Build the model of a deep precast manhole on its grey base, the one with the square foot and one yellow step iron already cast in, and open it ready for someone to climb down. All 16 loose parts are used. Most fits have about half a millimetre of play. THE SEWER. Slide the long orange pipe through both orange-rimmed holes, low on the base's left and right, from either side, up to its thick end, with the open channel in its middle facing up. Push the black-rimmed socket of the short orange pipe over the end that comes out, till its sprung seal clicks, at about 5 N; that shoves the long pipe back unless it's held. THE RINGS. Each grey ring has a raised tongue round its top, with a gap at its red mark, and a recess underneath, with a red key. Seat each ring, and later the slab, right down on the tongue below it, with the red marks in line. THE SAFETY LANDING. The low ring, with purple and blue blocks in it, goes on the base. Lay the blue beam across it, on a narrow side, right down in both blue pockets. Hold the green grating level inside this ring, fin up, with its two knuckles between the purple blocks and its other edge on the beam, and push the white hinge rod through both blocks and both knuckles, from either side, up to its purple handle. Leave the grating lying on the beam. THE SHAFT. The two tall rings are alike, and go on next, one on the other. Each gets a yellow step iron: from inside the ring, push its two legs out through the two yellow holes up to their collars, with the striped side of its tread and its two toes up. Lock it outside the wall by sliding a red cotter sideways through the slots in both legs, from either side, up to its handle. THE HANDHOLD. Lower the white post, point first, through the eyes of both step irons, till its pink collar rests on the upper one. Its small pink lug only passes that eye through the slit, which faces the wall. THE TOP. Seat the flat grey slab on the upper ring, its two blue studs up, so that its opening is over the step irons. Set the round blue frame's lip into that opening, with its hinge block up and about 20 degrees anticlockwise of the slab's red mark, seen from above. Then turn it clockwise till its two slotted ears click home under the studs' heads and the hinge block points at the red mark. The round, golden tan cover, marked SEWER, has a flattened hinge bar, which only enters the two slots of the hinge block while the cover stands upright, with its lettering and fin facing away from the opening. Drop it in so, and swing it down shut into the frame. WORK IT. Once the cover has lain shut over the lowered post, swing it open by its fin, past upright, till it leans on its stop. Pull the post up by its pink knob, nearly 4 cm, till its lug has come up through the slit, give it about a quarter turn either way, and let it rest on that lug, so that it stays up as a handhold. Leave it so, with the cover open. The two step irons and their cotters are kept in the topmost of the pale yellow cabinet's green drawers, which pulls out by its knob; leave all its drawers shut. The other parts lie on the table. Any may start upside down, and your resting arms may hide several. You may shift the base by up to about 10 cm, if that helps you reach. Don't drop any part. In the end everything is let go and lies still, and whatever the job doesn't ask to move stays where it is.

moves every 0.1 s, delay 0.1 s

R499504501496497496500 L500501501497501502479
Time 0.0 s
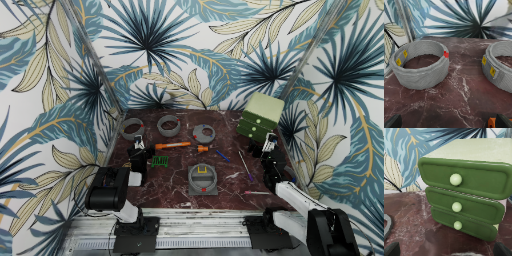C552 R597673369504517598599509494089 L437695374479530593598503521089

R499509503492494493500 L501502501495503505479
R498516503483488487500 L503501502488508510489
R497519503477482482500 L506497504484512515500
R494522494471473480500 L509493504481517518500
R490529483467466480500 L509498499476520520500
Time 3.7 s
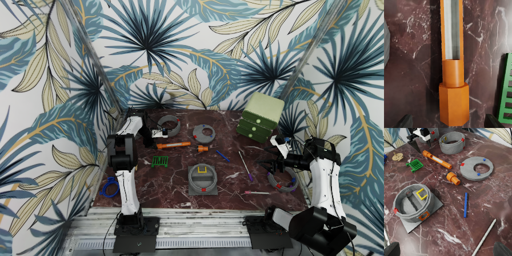C552 R586657338426549545559518579089 L454712383532595500512496401069

L506502500503498500500
L505498505504498501500
L505499505504498501500
L505502502503498500500
L505504500
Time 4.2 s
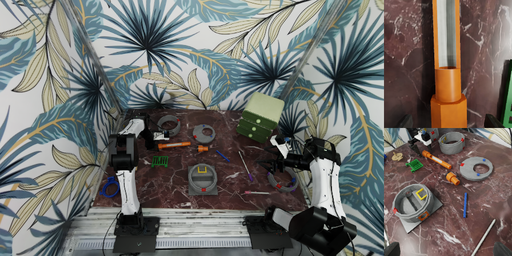C552 R586657338426549545559517579089 L455715383532595501513497401069

L504504500
L504504501
L505505500
L504504499
L504503498
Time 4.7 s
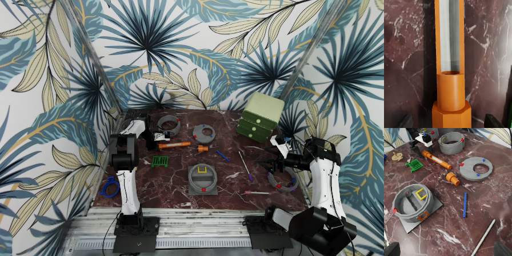C552 R586657338426549545559517579089 L456717383532595502513498401069

L503502498
L503502497
L502502497
L502502497
L502500498
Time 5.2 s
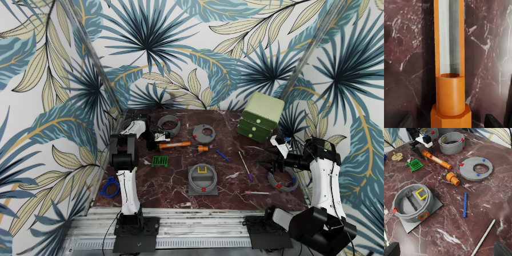C552 R586657338426549545559517579089 L457718383532595502514498401069

L501498500
L501497501
L500496501
L500497501
L500497500
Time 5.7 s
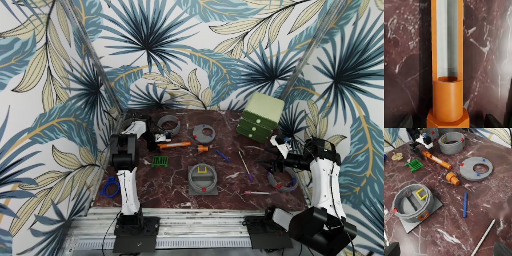C552 R586657338426549545559517579089 L457719383532595502515497401069

L500497500
L500497500
L500497500
L500497500
L500497501
L500497501
L499498501
hold
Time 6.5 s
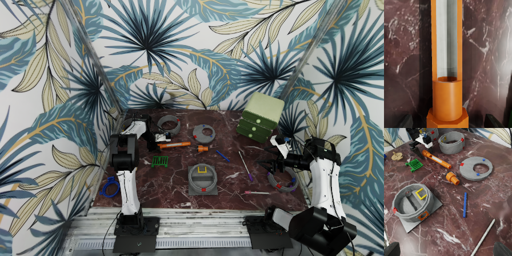C552 R586657338426550545559517579089 L457718383532595502514498401069

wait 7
L500499501501500501460
L499499502501500501460
L499499501501500501460
L500499501500500501468
L500499501500500501469
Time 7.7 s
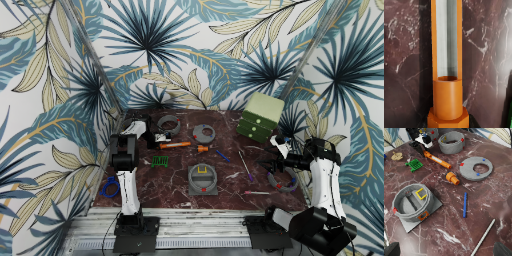C552 R586657338426550545559517579089 L457718383532595502514498401032

L500499501501500500469
hold
hold
hold
hold
hold
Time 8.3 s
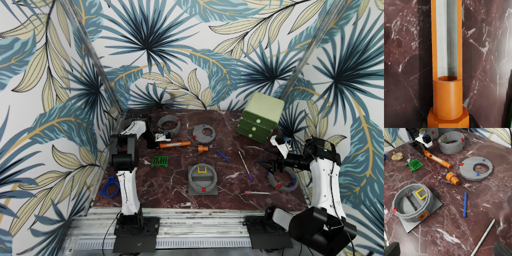C552 R586657338426550545559517579089 L457718383532595503514498401032

L500502499
L500502498
L500502498
L500502498
hold
